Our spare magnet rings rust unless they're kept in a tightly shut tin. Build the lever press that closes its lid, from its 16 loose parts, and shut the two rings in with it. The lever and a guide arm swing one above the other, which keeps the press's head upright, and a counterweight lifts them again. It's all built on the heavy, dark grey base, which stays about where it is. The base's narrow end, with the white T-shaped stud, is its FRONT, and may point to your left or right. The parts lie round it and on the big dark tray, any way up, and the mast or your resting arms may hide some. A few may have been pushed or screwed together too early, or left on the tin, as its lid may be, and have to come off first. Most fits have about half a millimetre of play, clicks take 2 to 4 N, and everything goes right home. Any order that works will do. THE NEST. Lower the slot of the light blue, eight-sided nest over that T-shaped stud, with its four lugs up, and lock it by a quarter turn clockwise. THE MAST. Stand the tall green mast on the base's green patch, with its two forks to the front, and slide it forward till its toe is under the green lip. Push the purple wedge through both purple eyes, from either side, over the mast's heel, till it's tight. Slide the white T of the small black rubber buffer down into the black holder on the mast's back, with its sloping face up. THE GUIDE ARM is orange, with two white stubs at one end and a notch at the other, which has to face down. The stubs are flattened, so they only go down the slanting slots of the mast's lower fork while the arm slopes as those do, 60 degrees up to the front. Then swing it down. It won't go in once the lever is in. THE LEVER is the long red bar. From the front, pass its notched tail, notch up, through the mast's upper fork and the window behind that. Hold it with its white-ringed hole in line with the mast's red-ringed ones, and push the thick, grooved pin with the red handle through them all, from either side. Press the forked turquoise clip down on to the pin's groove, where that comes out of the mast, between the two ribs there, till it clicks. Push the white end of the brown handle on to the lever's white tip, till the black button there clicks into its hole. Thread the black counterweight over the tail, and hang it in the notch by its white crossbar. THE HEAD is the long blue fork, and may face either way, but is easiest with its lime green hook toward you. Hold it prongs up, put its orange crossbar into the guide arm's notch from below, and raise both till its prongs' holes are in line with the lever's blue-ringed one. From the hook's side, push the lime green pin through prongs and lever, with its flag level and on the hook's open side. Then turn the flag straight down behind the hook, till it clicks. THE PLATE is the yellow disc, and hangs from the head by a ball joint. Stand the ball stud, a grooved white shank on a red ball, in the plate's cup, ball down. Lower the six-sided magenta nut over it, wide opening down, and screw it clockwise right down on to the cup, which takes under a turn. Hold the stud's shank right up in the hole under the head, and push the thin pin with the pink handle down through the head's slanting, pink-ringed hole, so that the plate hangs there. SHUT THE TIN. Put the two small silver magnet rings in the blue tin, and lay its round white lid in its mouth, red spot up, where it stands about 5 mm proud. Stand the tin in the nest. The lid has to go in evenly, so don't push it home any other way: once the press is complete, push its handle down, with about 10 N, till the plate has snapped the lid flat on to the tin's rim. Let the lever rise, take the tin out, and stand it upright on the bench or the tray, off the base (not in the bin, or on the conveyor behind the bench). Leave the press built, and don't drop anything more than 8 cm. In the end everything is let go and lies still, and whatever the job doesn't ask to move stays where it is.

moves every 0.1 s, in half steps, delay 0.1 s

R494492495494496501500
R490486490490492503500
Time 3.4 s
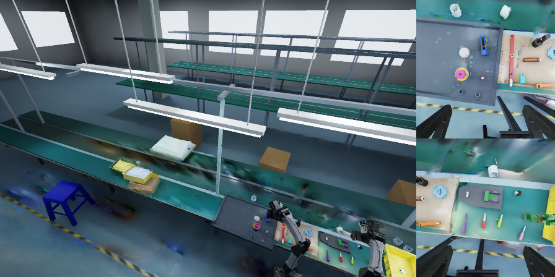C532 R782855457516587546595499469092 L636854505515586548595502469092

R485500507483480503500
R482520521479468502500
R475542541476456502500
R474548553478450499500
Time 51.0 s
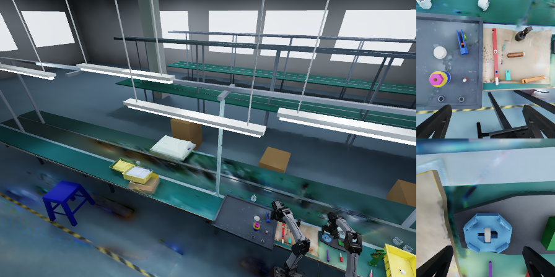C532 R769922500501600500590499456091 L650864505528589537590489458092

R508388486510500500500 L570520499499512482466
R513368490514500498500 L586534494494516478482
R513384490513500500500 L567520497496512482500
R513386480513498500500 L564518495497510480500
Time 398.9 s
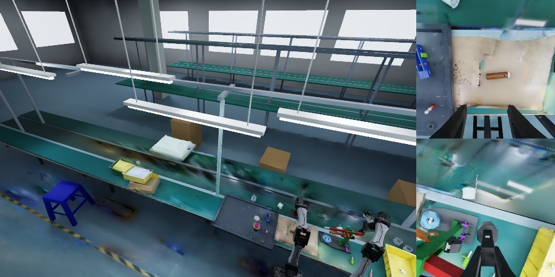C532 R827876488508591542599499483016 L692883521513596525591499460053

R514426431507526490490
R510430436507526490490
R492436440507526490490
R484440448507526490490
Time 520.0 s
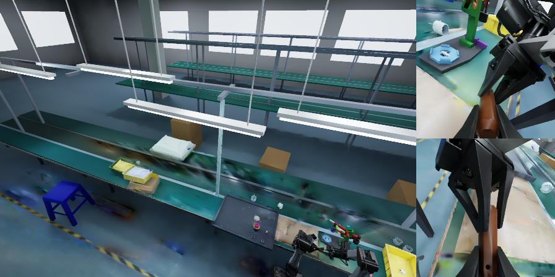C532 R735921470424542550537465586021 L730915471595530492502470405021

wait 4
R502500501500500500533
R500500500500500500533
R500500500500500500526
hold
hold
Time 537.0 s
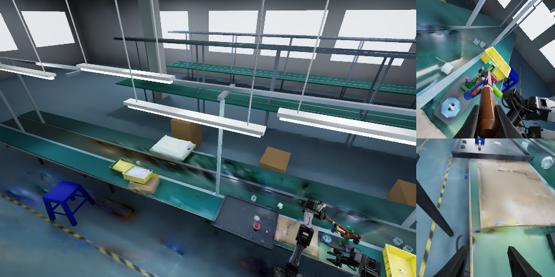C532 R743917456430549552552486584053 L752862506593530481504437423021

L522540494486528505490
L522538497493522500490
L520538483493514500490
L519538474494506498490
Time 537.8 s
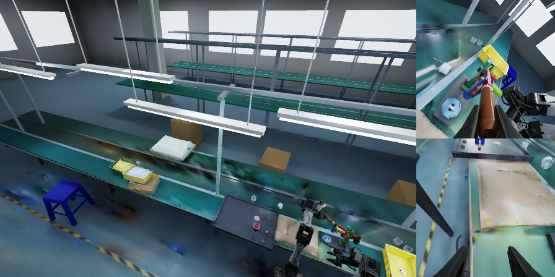C532 R743917456430549552552486584053 L751863506593528479501438421021

L515546449477498508490
L523540469477510508490
L529538484478520506490
L531536488478522506490
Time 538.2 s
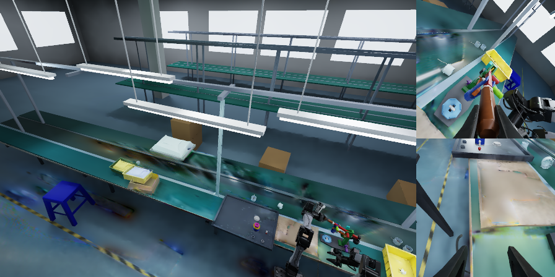C532 R743917456430549552552486584053 L751863505595528485505439421021

L528536486481522506490
L521540478484518505490
L505520494489512502490
L494506508496506499490
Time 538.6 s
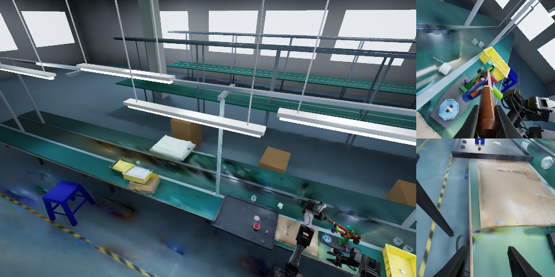C532 R743917456430549552552486584053 L753863505594528481503437423021

L494506508496506499490
L495508506494506498490
L500508503494506498490
L500508503494506498490
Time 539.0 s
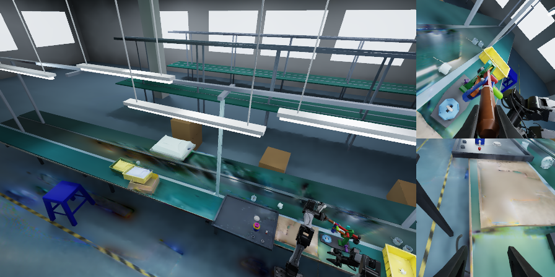C532 R743917456430549552552486584053 L753863505594528481503437422021

L500508503494506498490
L500508503494506498490
L500508503494506498490
L499508502494506498490
L500506500496506499490
L500504497
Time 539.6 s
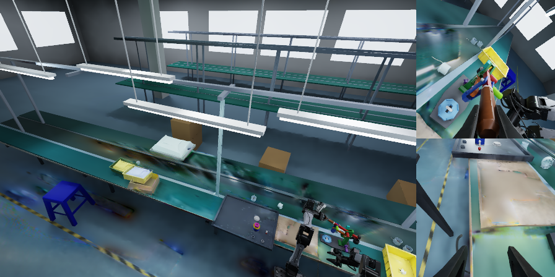C532 R743917456430549552552486584053 L753864506594527479501436423021

L501504496
L499504494
L499504494
L500504497
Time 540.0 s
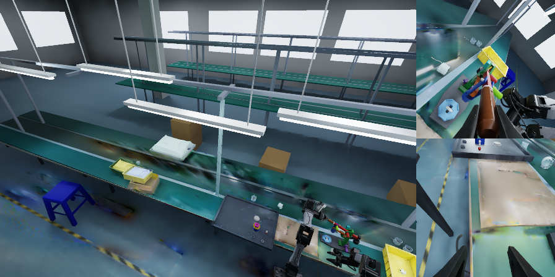C532 R743917456430549552552486584053 L753864506594527478500436423021

L500504497
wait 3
L512520477493500502490
L522536459489502504490
L521542458488502506490
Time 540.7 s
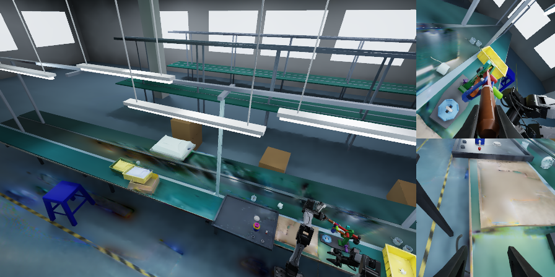C532 R743917456430549552552486584053 L753864506594526477500436423021

L523540455487504508490
L527540453487508510490
L532538457490508510490
L534536461491510508490
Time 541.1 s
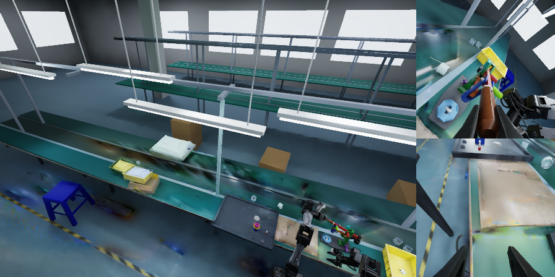C532 R743917456430549552552486584053 L753865506594525478499435424021

L534538458490508510490
L533540452489506512490
L532540454490506510490
L533538455490506510490
L520524473495502506490
L508510489499496504490
L508510489
L510512487
L510512487
L510512487
L510512487
L510510487
L508510489
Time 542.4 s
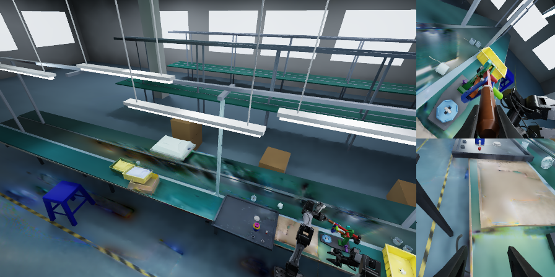C532 R743917456430549552552486584053 L753866506594525478499435424021

L508508489
L507508490
L507508490
L507508490
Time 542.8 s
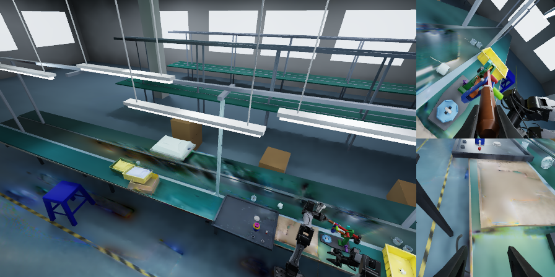C532 R743917456430549552552486584053 L753866506594525479501435424021

L507508490
L507508490
L507508490
L507508490
L507508490
L507508490
L504506495500500503490
L500502500
L498500503502500501490
L495498506
L496498505
L496498505
L496498505501500498533
L496498505501500498533
L497498508503500500526
L491488518505498496500
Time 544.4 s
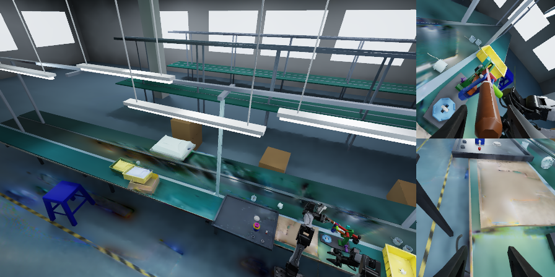C532 R743917456430549552552486584053 L754867503594526477501433426053

L491484523508496496500
L493484522509498494500
L495484521509498494500
L495486516509498494500
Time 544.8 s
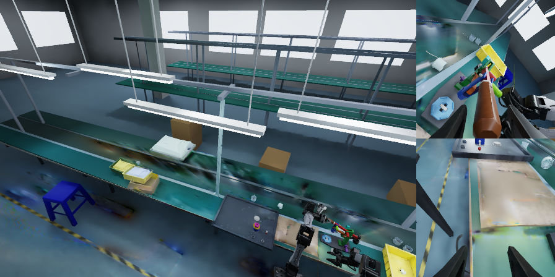C532 R743917456430549552552486584053 L754867503594527477501432426053

L498490509506500495500
L502494504505502496500
L503494502
L503496502
